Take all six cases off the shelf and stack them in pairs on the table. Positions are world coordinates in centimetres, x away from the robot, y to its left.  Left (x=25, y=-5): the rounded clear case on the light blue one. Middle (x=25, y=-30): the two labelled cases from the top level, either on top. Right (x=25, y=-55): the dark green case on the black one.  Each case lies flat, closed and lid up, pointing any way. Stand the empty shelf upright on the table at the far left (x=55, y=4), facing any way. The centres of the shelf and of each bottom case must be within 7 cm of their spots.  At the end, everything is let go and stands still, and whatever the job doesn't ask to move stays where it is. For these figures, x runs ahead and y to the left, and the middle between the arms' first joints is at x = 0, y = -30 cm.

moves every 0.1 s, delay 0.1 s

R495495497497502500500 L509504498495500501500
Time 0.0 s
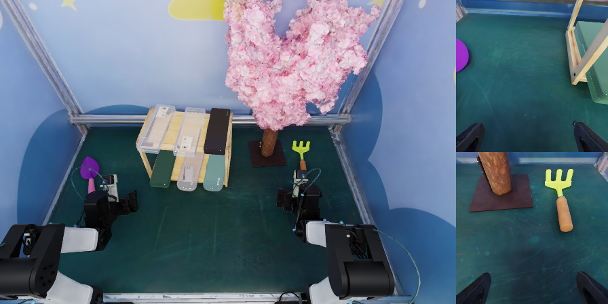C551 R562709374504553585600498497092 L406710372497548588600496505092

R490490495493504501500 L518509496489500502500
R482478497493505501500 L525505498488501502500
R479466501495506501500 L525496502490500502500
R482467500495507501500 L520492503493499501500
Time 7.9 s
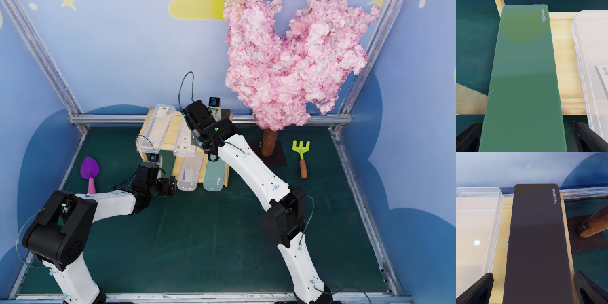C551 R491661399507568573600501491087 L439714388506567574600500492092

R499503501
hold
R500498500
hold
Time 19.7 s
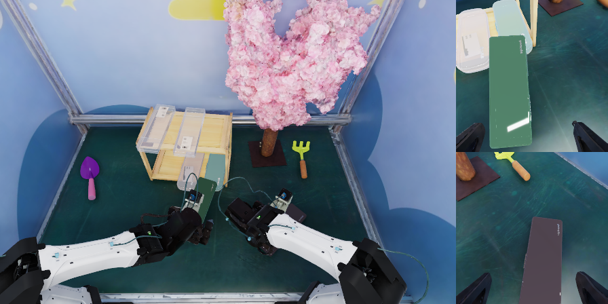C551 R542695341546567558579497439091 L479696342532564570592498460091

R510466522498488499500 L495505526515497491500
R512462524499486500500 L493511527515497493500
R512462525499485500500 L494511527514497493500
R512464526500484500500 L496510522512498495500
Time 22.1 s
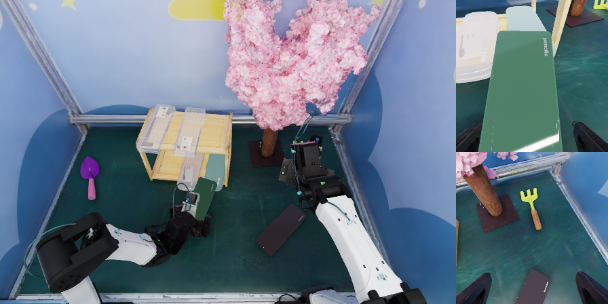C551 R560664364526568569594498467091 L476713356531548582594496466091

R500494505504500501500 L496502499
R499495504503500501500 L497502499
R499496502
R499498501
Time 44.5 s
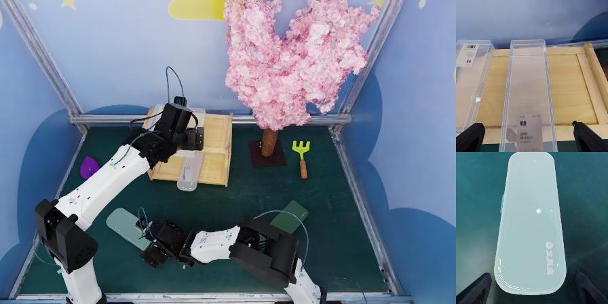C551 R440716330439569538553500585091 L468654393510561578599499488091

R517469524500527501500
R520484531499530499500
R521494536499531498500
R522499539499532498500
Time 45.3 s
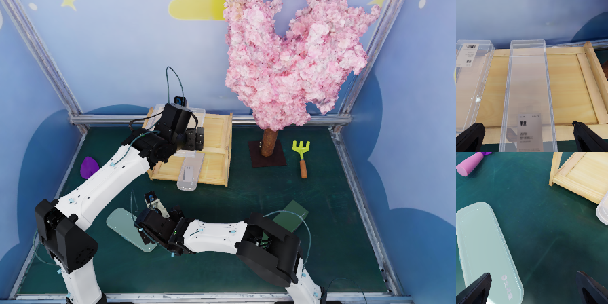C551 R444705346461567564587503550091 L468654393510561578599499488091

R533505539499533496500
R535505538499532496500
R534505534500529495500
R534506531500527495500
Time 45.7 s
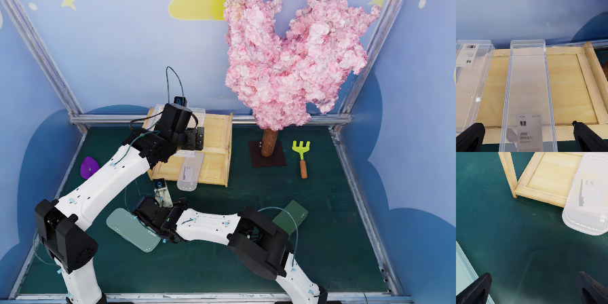C551 R449705357480567572597505523091 L468654393510561578599499488091

R531506525500523495500
R528507522500519495500
R526506518500516495500
R524505516500514495500
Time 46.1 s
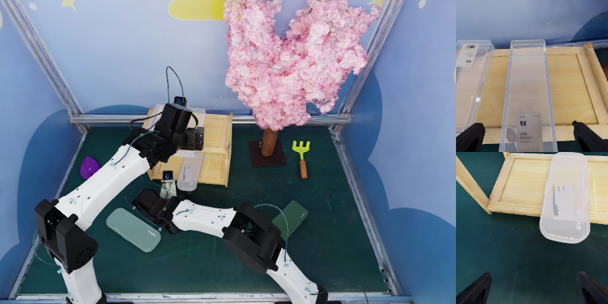C551 R453705365493567574600505505091 L468654393510561578599499488091

R522504514500512495500
R521504512500511495500
R521505511500511494500
R521505511500511494500
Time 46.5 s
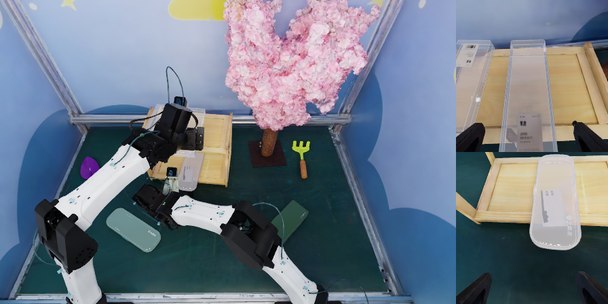C551 R455706368499567574600506496091 L468654393510561578599499488091

R520505511500510494500
R520504511501509495500
R518503509501507495500
R516503507501506495500
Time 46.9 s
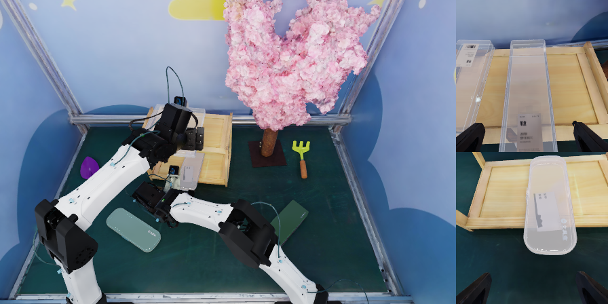C551 R457706370503567574599506490091 L468654393510561578599499488091

R514503505500505494500
R514503505500504494500
R514503505500504494500
R515503504500504494500
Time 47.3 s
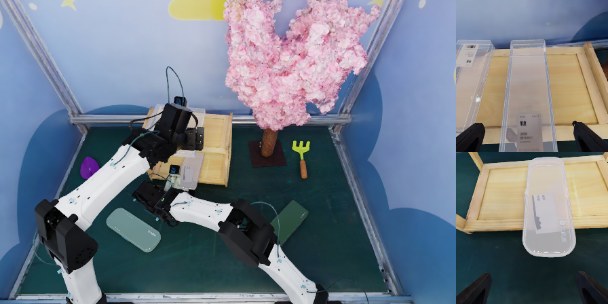C551 R457706371504567575599506489091 L468654393510561578599499488091

R513503504500504495500
R509502502500503497500
R504500501
hold
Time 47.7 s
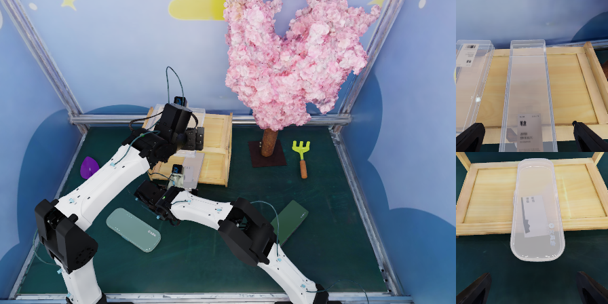C551 R460707372510566574599501486091 L468654393510561578599499488091

hold
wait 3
R499504508500498500500
R499508516500497500500
R502511520
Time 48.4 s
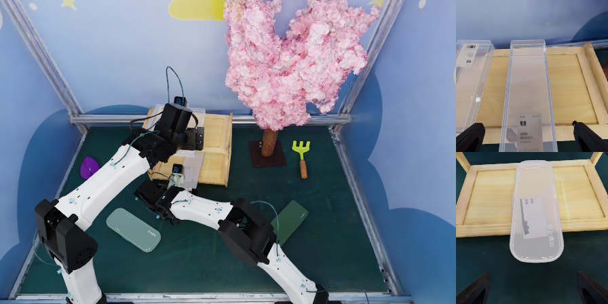C551 R461707373510566575599501485091 L468654393510561578599499488091

R502511522
R499508518
R496507514499497502500
R494506510499497502500
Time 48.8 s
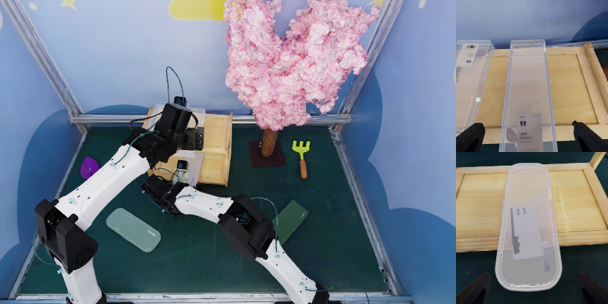C551 R464711379513565575599499484091 L468654393510561578599499488091

R493505509499497502500
R494504508499497502500
R494503508499497502500
R495504508499497502500
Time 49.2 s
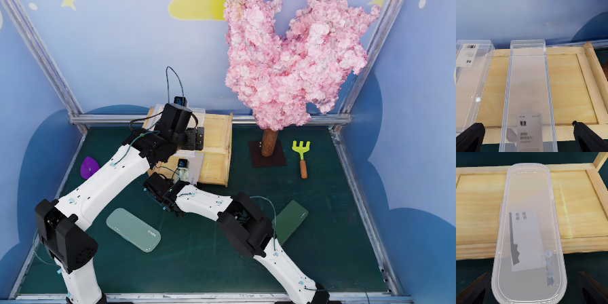C551 R464712382513565575599499484091 L468654393510561578599499488091

R494504508499496503500
R495504508498497503500
R495504508498497503500
R495504506498497502500
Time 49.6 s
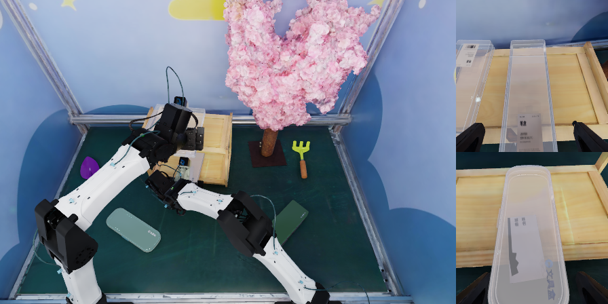C551 R464713384513565575599499484091 L468654393510561578599499488091

R494503503499497502500
R493501501499497502500
R492500500499497502500
R493501500499497502500
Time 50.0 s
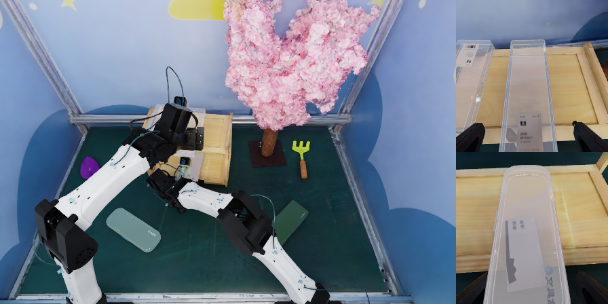C551 R465713386513565575599499484091 L468654393510561578599499488091

R493501500499497502500
R494502499499497502500
R496501499
R498501499
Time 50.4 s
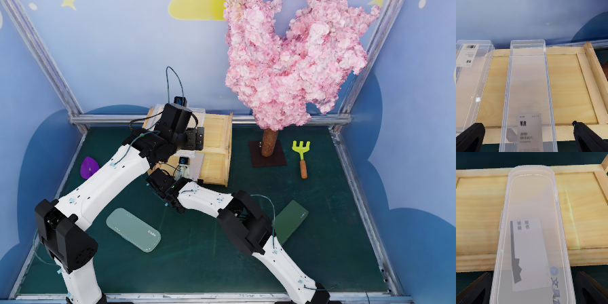C551 R463713386511566575599501485091 L468654393510561578599499488091

hold
R501501499
R502502499
R502501499
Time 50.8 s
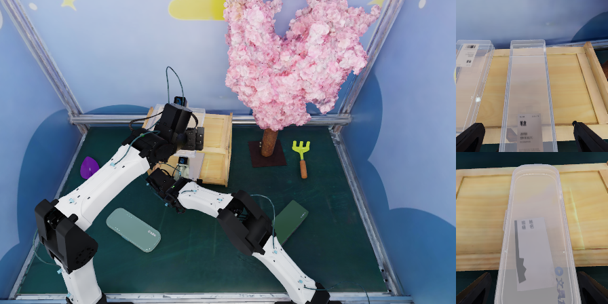C551 R463714386509566575599501487091 L468654393510561578599499488091

hold
hold
R500498500
R500498500
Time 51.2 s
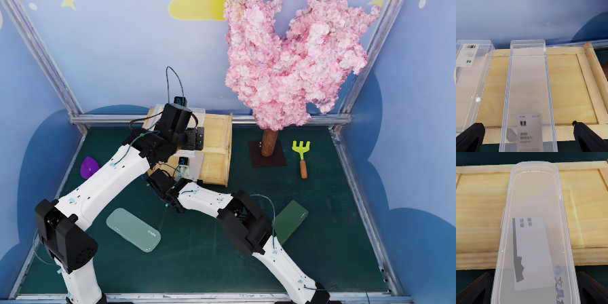C551 R463714386510566574599501487091 L468654393510561578599499488091

R500498500
R500498500500500500460
R500498500500500500460
R500498500500500500460
R500498500500501500460
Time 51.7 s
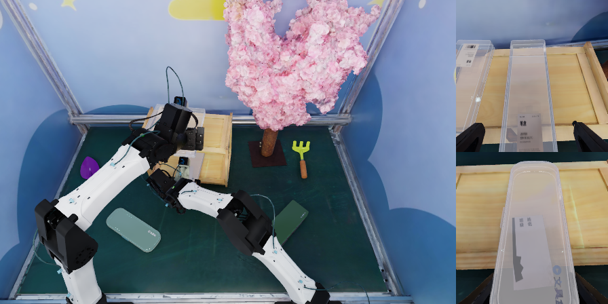C551 R463714386509566574599501487075 L468654393510561578599499488091

R500498500500501500460
R500492493
R500486486
R497481475500497500490
R495477465501494500490
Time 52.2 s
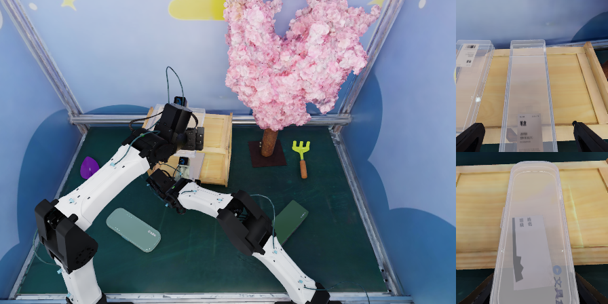C551 R463714385510567574599500486075 L468654393510561578599499488091

R489467459501488501490
R483459461502483502490
R480455471503483504490
R478452475504481506490
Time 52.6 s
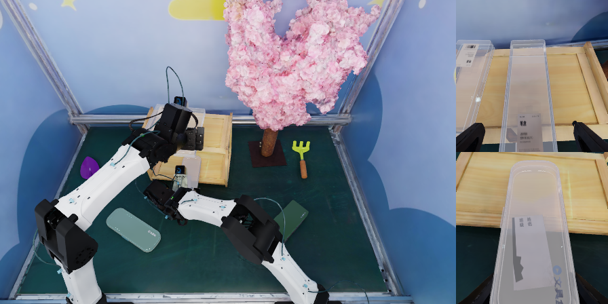C551 R463710372505569572600495498075 L468654393510561578599499488091

R475455474504478506490
R478465477504481505490
R474474473504480506490
R471481469505478507490
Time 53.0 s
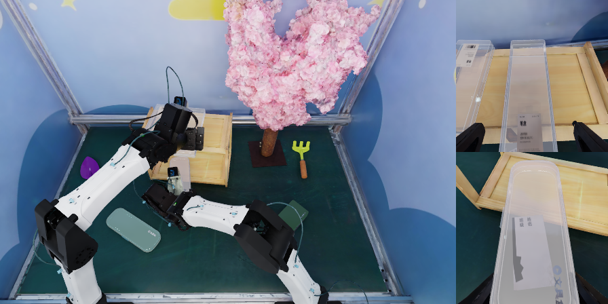C551 R459702364491569572599497516075 L468654393510561578599499488091

R469487463504475506490
R464486462504473507490
R460483465504471509490
R460482468504471509490
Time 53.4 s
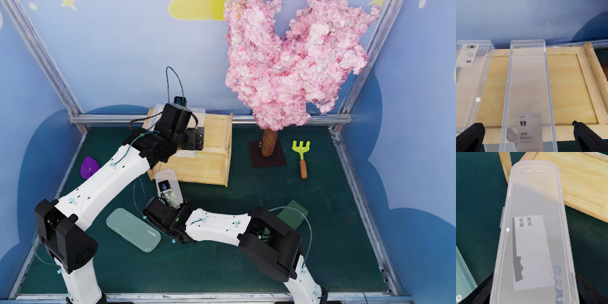C551 R454705352476571567592496538075 L468654393510561578599499488091

R460483470504470509490
R459483471504470509490
R459486471504470509490 L501505506501500500500
R460487472504471510490 L503510513
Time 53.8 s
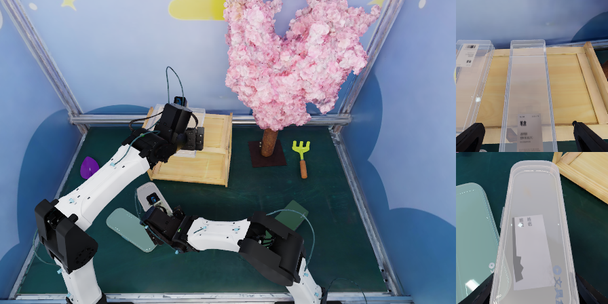C551 R447708343459572556579497561075 L468654394510561578599499488091

R463489475504474510490 L503514517
R467492478503477509490 L503520518
R472495482503481508490 L504521516499500501500
R475499485502484507490 L505519514
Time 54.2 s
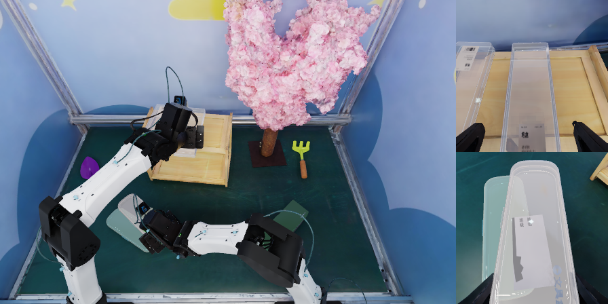C551 R440709336445570546563499577075 L468656397509560579599499489091

R479504487502488506490 L505518512
R482507489502490505490 L504516511
R484506490502492505490 L504514510
R485504492502493505490 L504514509
